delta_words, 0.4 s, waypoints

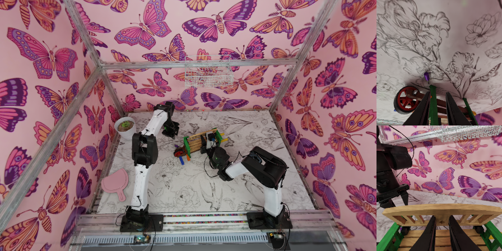R 78 733 527, -33 -4 94, 94 1 33, 24. L -98 810 585, 22 98 3, 48 -14 86, 29. Camera 887, -1 77 64, 100 2 0

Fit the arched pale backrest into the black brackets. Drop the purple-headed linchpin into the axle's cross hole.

R right 0 tipaway 0 close 24 L left 8 down 10 near 21 tipnear 8 ccw 4 tipleft 2 open 1
